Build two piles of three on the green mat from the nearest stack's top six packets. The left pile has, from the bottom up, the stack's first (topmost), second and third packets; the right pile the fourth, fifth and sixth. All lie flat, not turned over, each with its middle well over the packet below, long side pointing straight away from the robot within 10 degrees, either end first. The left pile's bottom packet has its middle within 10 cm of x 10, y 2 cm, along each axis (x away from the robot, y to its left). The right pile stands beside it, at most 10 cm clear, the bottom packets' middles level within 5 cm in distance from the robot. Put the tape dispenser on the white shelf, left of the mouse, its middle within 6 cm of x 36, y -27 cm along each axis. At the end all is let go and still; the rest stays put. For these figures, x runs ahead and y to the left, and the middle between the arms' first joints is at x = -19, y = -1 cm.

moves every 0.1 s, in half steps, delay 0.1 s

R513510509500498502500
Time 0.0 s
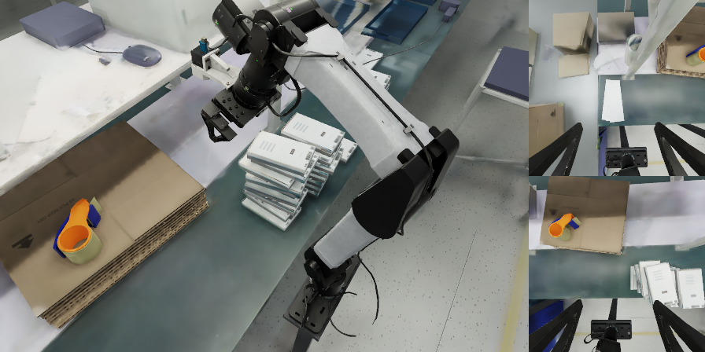C551 R480608368462589525559502581095 L377605221460587529558500581095

R525520516499496506500
R542532528501492510500
R546532528505486516500
R544530530506480521500
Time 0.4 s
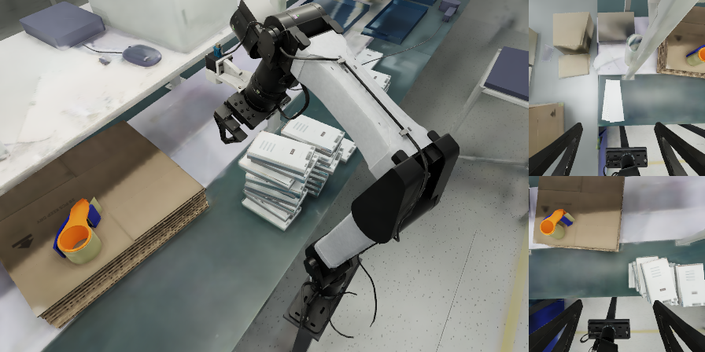C551 R487614372462589524561504579095 L377605221460587529558500581095

R538530529508474523500
R533530531508472525500
R533532531508472525500
R533530531510470525500
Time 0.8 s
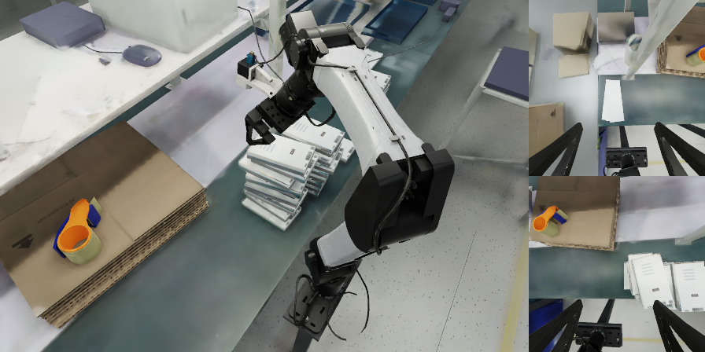C551 R497621379455586523558509581095 L377605221460587529558500581095

R533534533508470523500
R533538533508472523500
R533538531506472523500
R536536529508474525500
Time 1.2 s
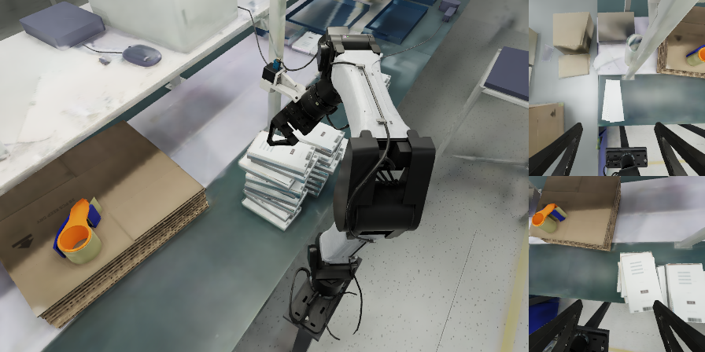C551 R506628385447582521552512585095 L377605221460587529558500581095

R534534529508474525500
R517522516506478521500
R509518513504480518500
R507516511504484518500
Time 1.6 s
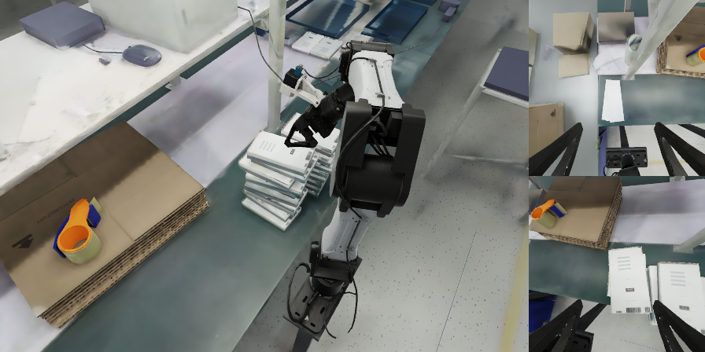C551 R514635391440578518545514588095 L377605221460587529558500581095

R511518511502486518500
R511512509501490516500
R501508508503492514500
R495502508503494512500
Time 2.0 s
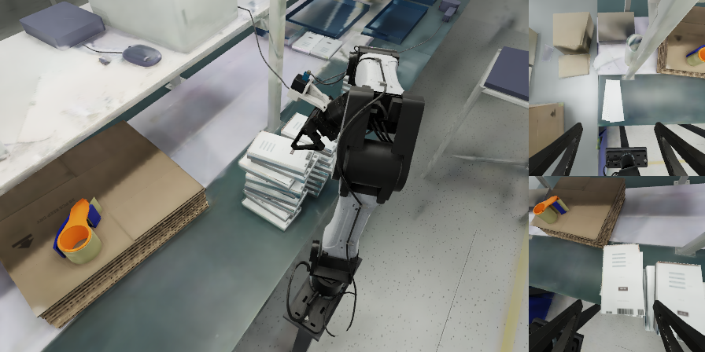C551 R518640394436575516539515591095 L377605221460587529558500581095

R493502507501496510500
R493504507499498510500
R495506506497498510500
R495506506497498510500
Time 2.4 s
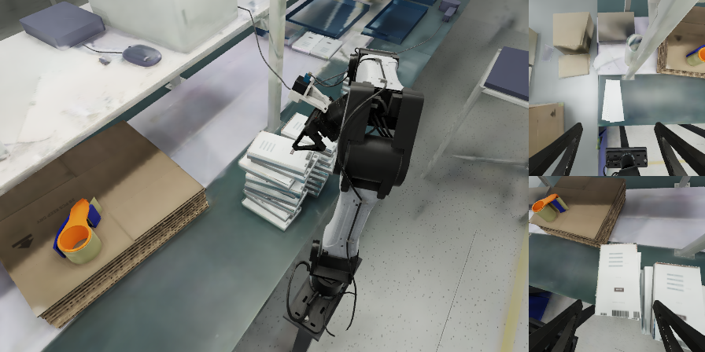C551 R518642396435575516538513592095 L377605221460587529558500581095

R495506506497498510500
R494500501499500510500
R494496499499500510500
R492492497497500510500
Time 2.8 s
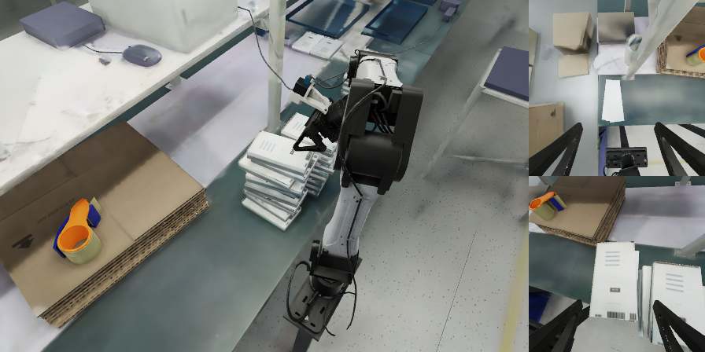C551 R519643397435574515537513592095 L377605221460587529558500581095

R491492493497500510500
R491492493497500510500
R491492493495500510500
R491494493495500508500
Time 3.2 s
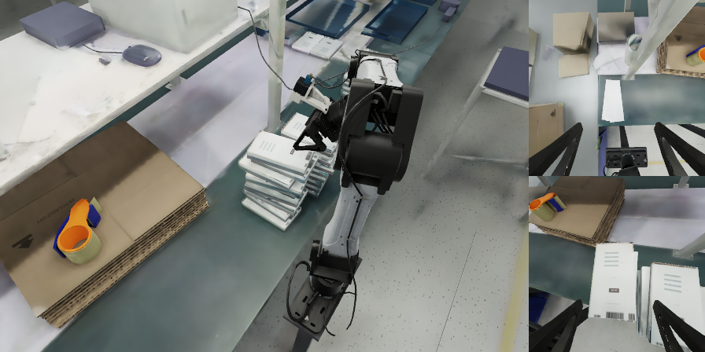C551 R519643398435574516537513592095 L377605221460587529558500581095

R493496491495500506500
R497498494
R498500496
hold
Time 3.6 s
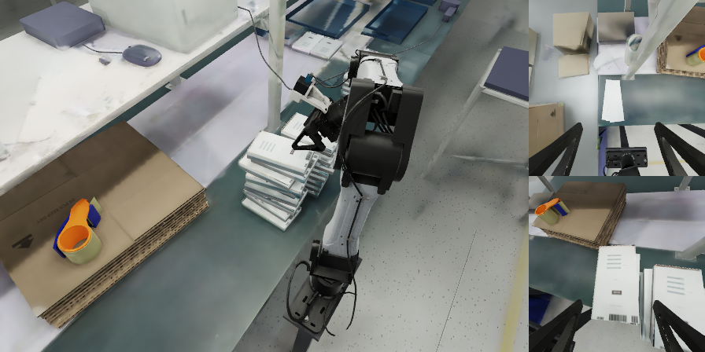C551 R518643397432572515537515592095 L377605221460587529558500581095

hold
hold
hold
R490526505
R479546508500504500500
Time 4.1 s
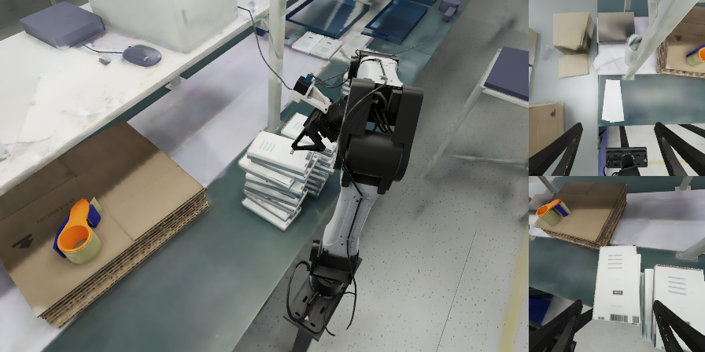C551 R518642397432572515537516592095 L377605221460587529558500581095

R479548508
R479538514
R482528523508502499500
R481524514506502499500
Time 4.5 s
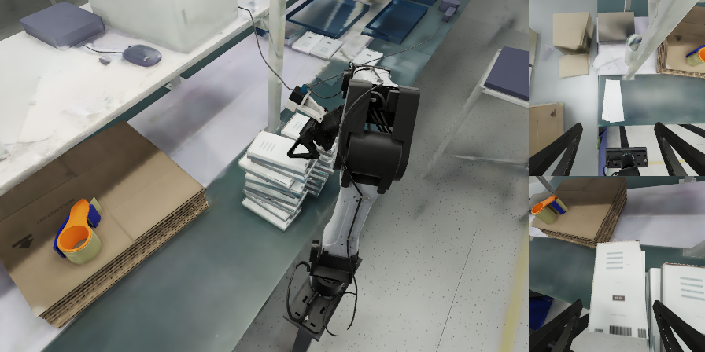C551 R515649396432572514538517591095 L377605221460587529558500581095

R477522506
R482516500
R484512497506502499500
R488510497514502495500
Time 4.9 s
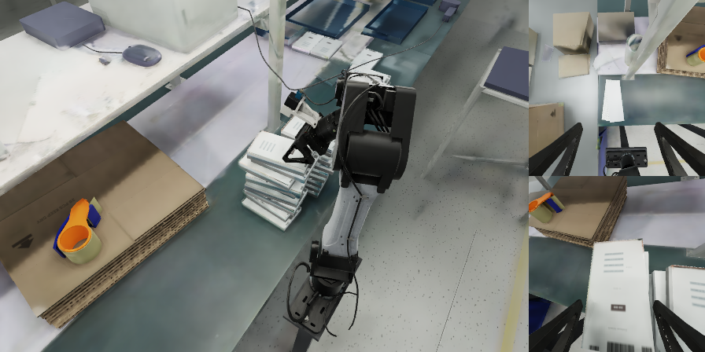C551 R513654396432572514538518591095 L377605221460587529558500581095

R490508501525500492500
R493502507527500490500
R497502514531500487500
R501508516531500485500
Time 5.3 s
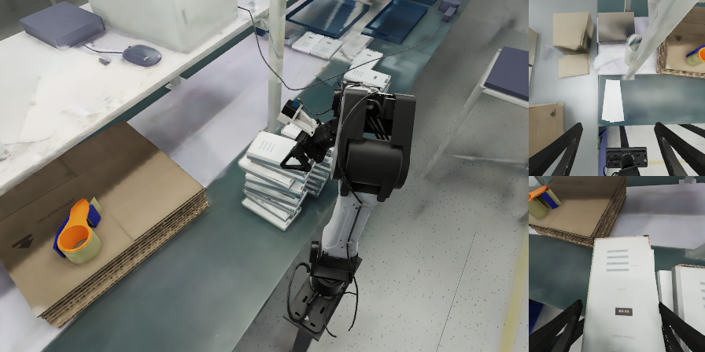C551 R512656395433572519538512592095 L377605221460587529558500581095

R503506516525502486500
R503500516519502490500
R503496516513502491500
R501496512511502493500
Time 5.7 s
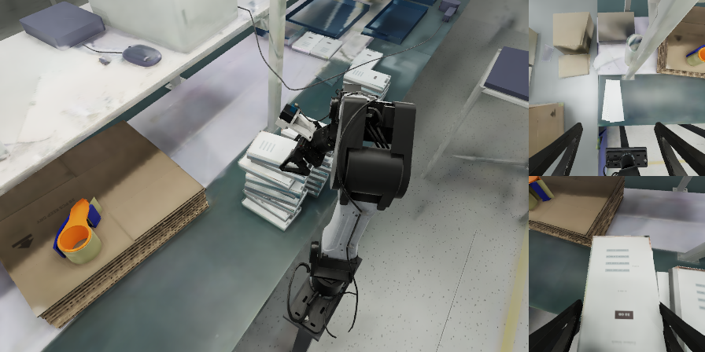C551 R512657395435572525538503592095 L377605221460587529558500581095

R501496508509500493500
R501496506507500493500
R502496504507500495500
R502498504
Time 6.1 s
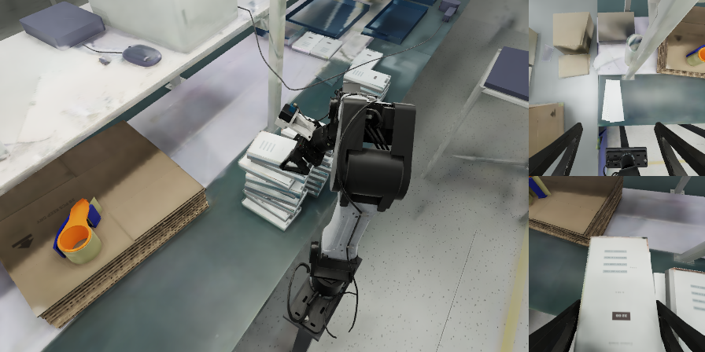C551 R512657396436572527538500592095 L377605221460587529558500581095

hold
hold
hold
hold
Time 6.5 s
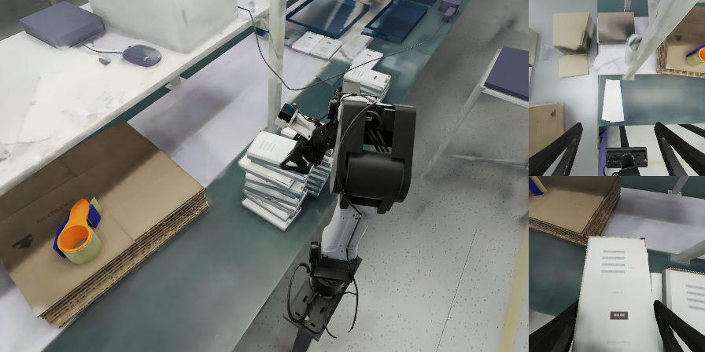C551 R512657396437573528539498592095 L377605221460587529558500581095

hold
R498500498498500500494
R498500498498500500494
R500500498498500500488
R500500498500500500488
R502500500500500500488
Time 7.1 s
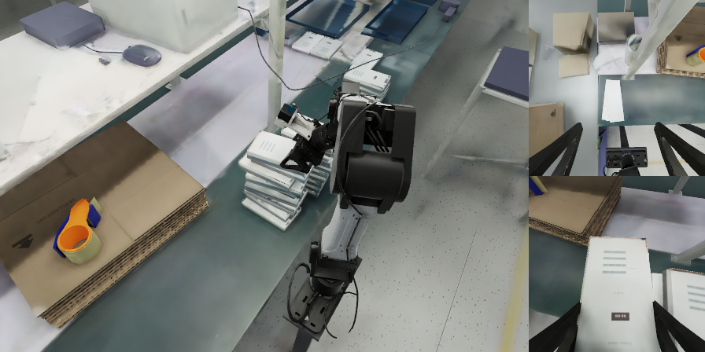C551 R512657396437573528539498592085 L377605221460587529558500581095

R502500500500500500488
R502500500500500500494
R502500500500500500494
R504490498500500500494
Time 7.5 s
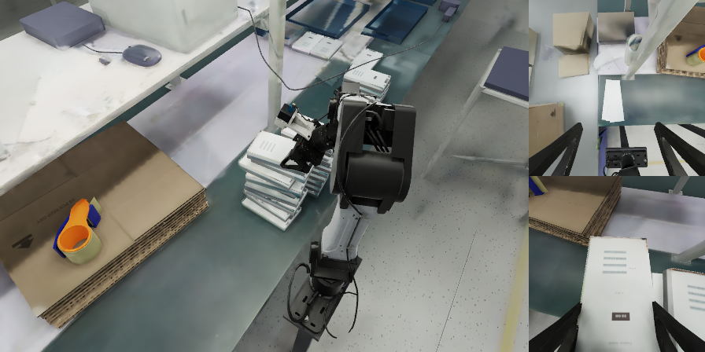C551 R512657396437573528539498592084 L377605221460587529558500581095

R506482499500500500504
R508468499
R510456497
R508460501
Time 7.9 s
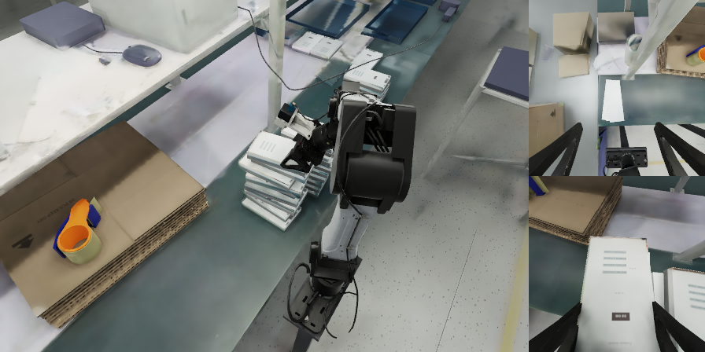C551 R512656395437574526539500592084 L377605221460587529558500581095

R506466505506500501500
R501474506508500503500
R501478508508500503500
R501476510508500503500
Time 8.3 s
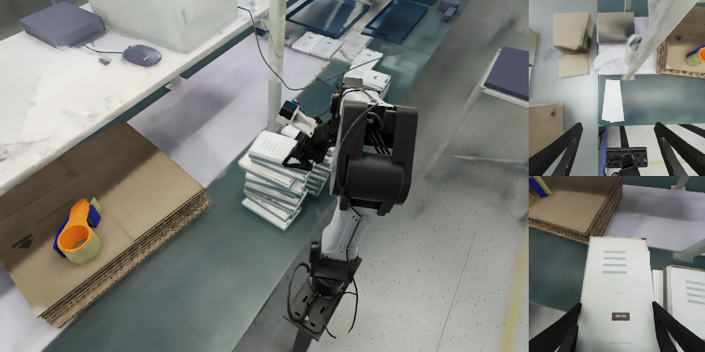C551 R513654394438574525539501592084 L377605221460587529558500581095

R501478510508500503500
R501478510508498503500
R499484508508498503500
R496490504
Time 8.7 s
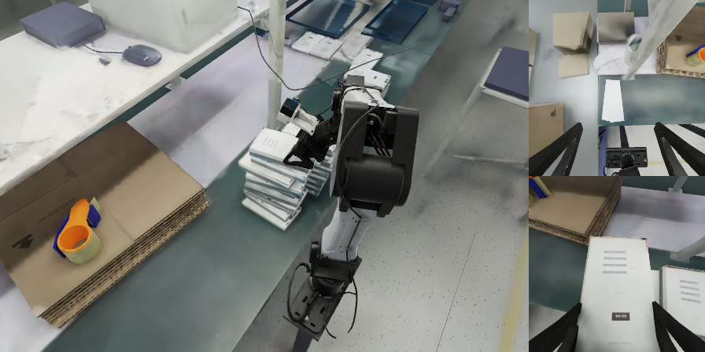C551 R513653395438574527539499592084 L377605221460587529558500581095

R494494501
R494496501
R496500502
hold
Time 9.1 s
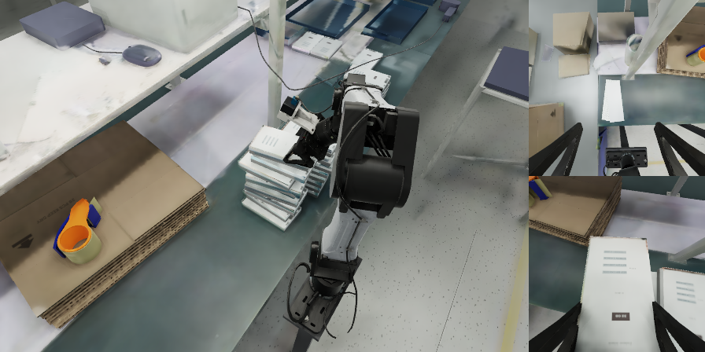C551 R513652395438573528539498592084 L377605221460587529558500581095

hold
hold
hold
R487502487
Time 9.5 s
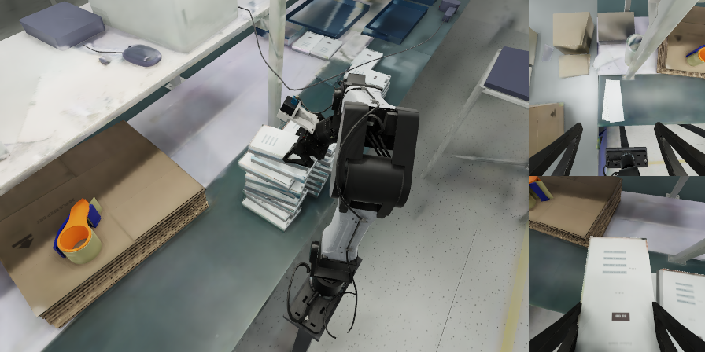C551 R513651396437572528539498592084 L377605221460587529558500581095

R472502471
R456504452498504500500
R443504441496506500500
R441508439494510499500
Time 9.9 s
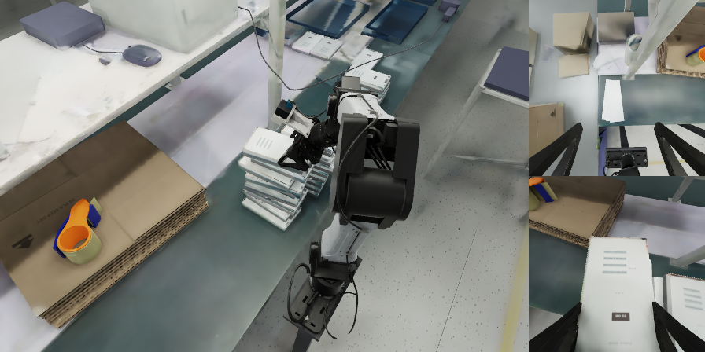C551 R510651392436572529537496593084 L377605221460587529558500581095

R447510443494512497500
R450516447494516495500
R454518450494518495500
R456522454496520496500
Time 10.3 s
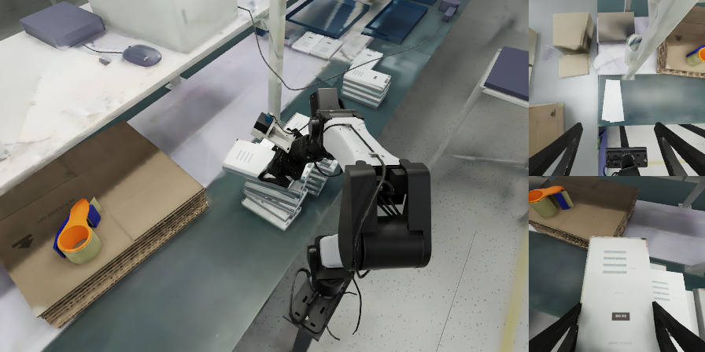C551 R498650380434570527536497593084 L377605221460587529558500581095

R460526456496522496500
R461530460499522494500
R463532463499524494500
R467534469500526496500
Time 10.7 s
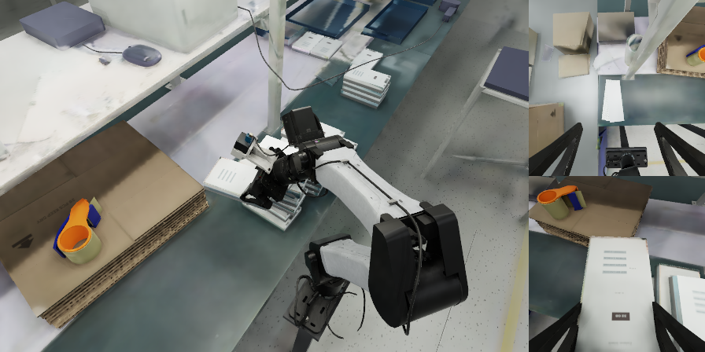C551 R487653366435571525536499593084 L377605221460587529558500581095

R468534473502528496500
R468534475504530496500
R466532479508532499500
R465530483510534501500
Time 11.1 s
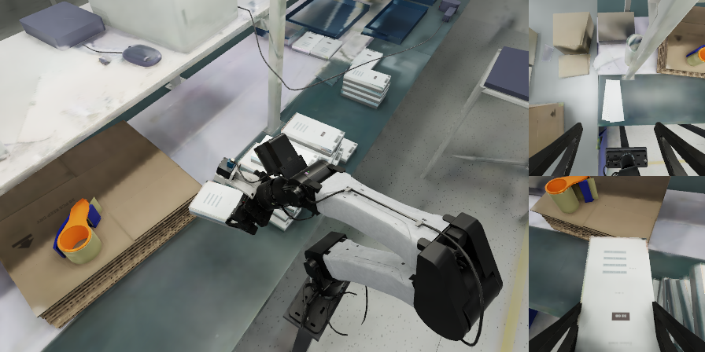C551 R480660354436574523536502593084 L377605221460587529558500581095

R463528487512536503500
R461522491514536505500
R457518490513536509500
R453516492515538511500
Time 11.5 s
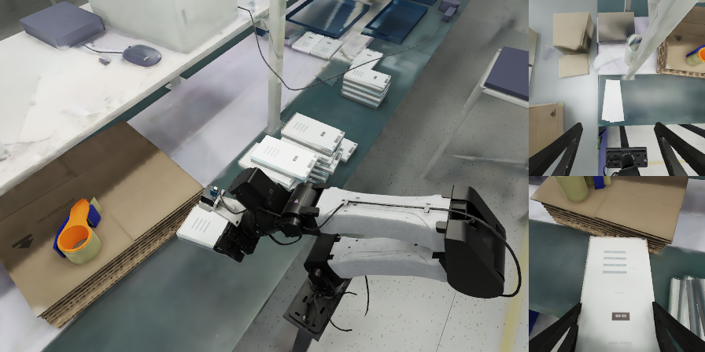C551 R475666344439576523536501593084 L377605221460587529558500581095

R451516490515538513500
R447512489515538515500
R445510489515538517500
R439504487514536521500
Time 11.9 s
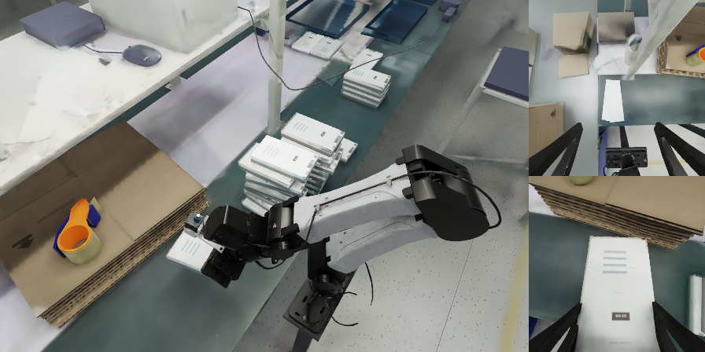C551 R468675333444579525540499592084 L377605221460587529558500581095

R435500482514534523500
R426492479514534527500
R420488475513532531500
R422492473513532529500
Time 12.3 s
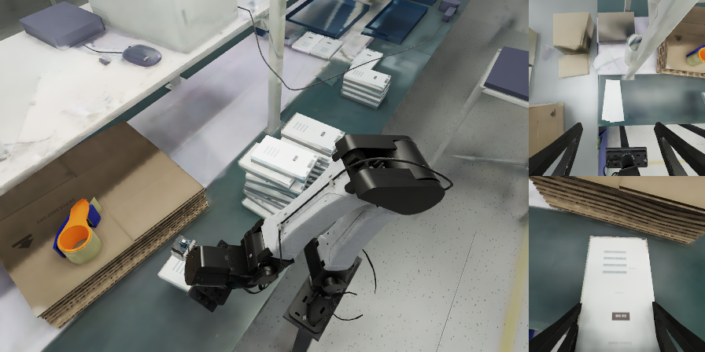C551 R464681325448580529544496590084 L377605221460587529558500581095

R426496471514530527500
R430500470514528525500
R432504470514528525500
R437506468514526523500
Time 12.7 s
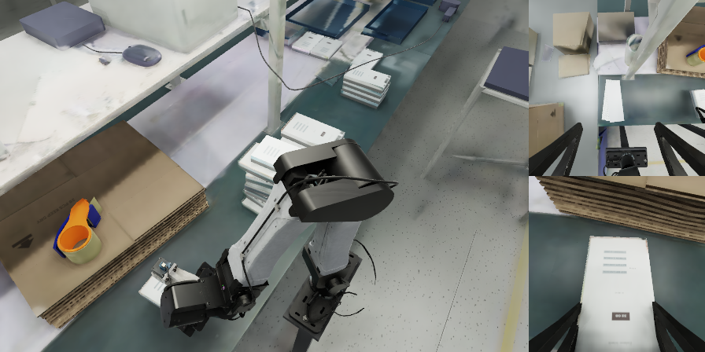C551 R453686314447578532549497587084 L377605221460587529558500581095

R439508468514524521500
R443512469514522519500
R444516471516520520500
R455528482517518516500
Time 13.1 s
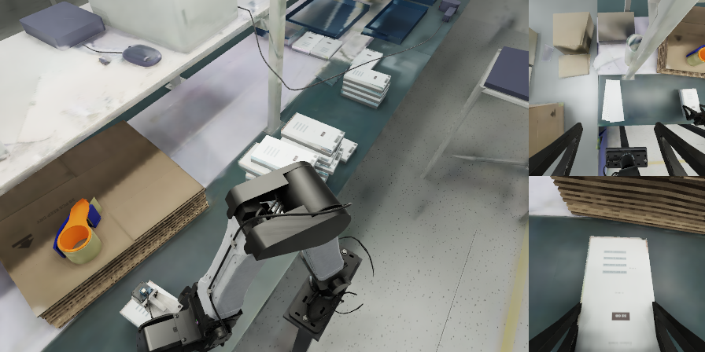C551 R444691304446577533552500585084 L377605221460587529558500581095

R464534495519516514500
R473528508519516514500
R480524518519514516500
R482516524517512518500
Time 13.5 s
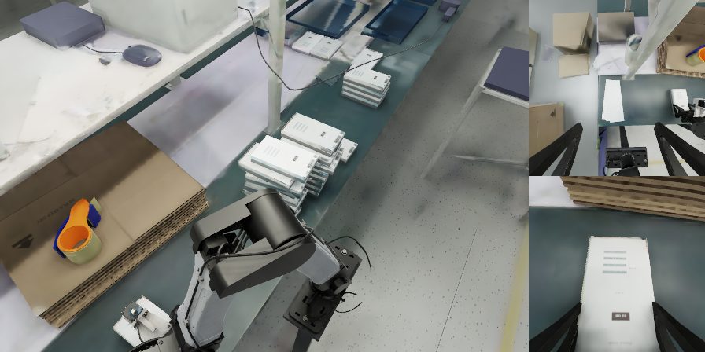C551 R440699298448578534554499584084 L377605221460587529558500581095

R484514527517512518500
R485510529517512518500
R489508531519512516500
R490504527517510516500
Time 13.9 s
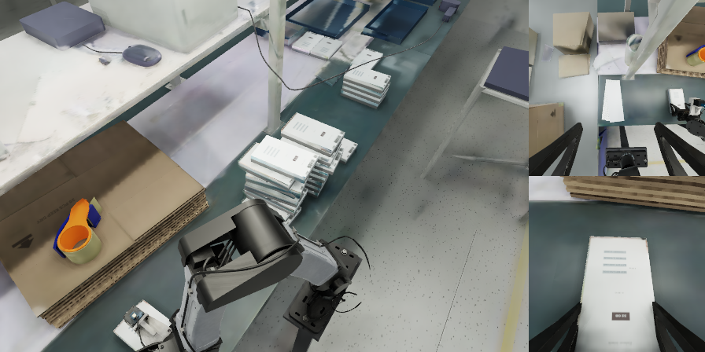C551 R439703298447578534554500584084 L377605221460587529558500581095

R492502525515508513500
R496504522513506511500
R498510520513506509500
R502508522513506507500
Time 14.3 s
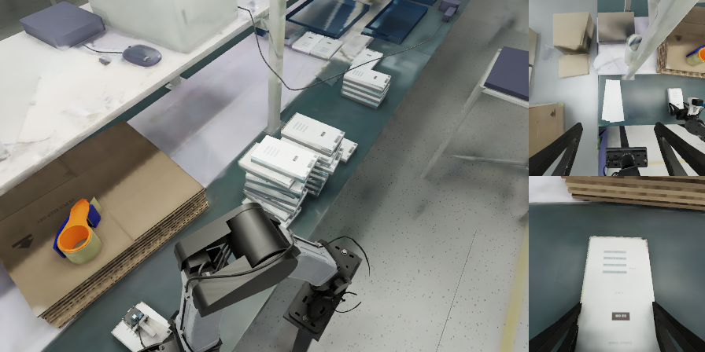C551 R438704297445576534555502584084 L377605221460587529558500581095

R504508522514506505500
R504508522514506505500
R504508522514506505500
R506506523514506505500
R504506522514506505500
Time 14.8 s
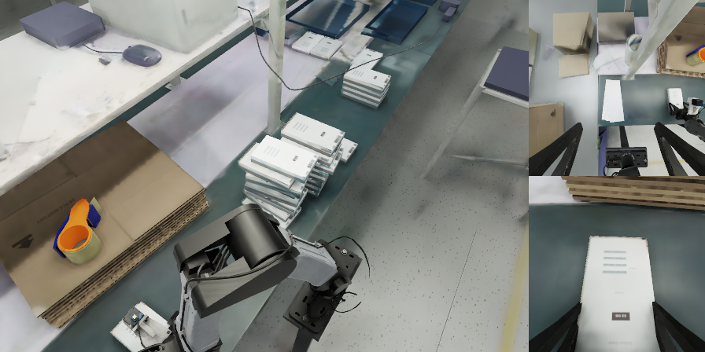C551 R437704297444576534555503584084 L377605221460587529558500581095

R506506523514506503500
R506504521512504503500
R508502521510504501500
R508500519508504499500
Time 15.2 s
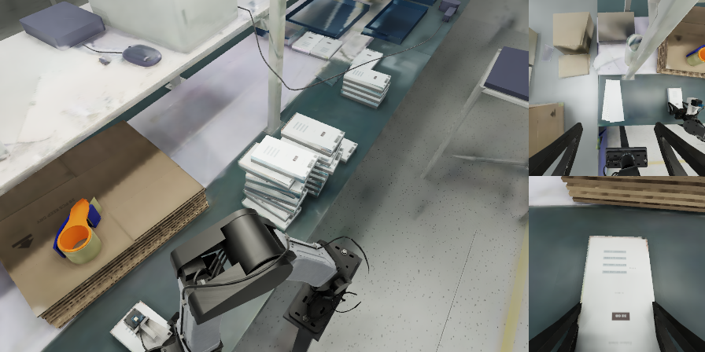C551 R437705298443574536555502584084 L377605221460587529558500581095

R509500517508504499500
R509500515508504499500
R507500511506502499500
R503498506
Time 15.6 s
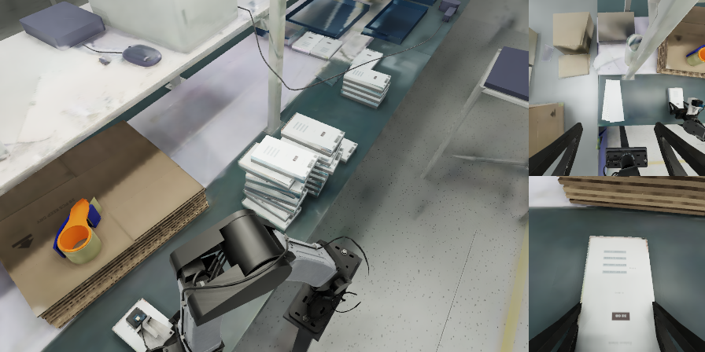C551 R438705299443573539556500583084 L377605221460587529558500581095

hold
hold
R496498498
R496498498
